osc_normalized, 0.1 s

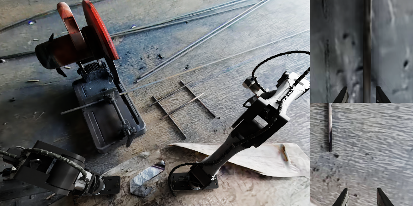R 308 -491 128, 36 24 -90, 53 -85 -2, 38. L 56 469 0, -7 40 -91, 99 13 -2, 38. Camera -101 -32 842, 52 -3 -86, -5 -100 0

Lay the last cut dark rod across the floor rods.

[0.000, 0.000, 0.000, 0.000, 0.000, 0.000, 0.18, 0.000, 0.000, 0.000, 0.000, 0.000, 0.000, 0.18]
